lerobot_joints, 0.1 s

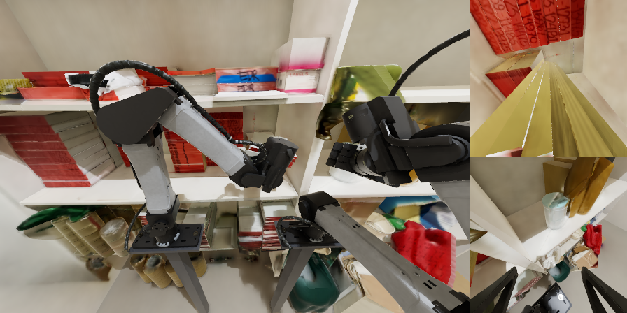R joints 14 7 52 -88 42 35, 62 -330 232, 68 -51 -52, -62 -78 -5, 93. L joints -83 94 46 30 -76 -98, 206 -103 204, 99 -11 -8, 6 -18 98, 47. Camera -242 12 443, 86 -1 -50, -2 -100 -2
{"right_j1.pos": 13.9, "right_j2.pos": 7.4, "right_j3.pos": 51.9, "right_j4.pos": -87.9, "right_j5.pos": 41.6, "right_j6.pos": 35.2, "right_grip.pos": 100, "left_j1.pos": -83.0, "left_j2.pos": 94.1, "left_j3.pos": 45.8, "left_j4.pos": 29.7, "left_j5.pos": -75.8, "left_j6.pos": -98.4, "left_grip.pos": 50}

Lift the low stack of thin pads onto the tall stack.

{"right_j1.pos": 13.9, "right_j2.pos": 7.4, "right_j3.pos": 51.9, "right_j4.pos": -87.9, "right_j5.pos": 41.6, "right_j6.pos": 35.2, "right_grip.pos": 100, "left_j1.pos": -81.4, "left_j2.pos": 95.3, "left_j3.pos": 49.4, "left_j4.pos": 37.8, "left_j5.pos": -80.2, "left_j6.pos": -96.9, "left_grip.pos": 5}
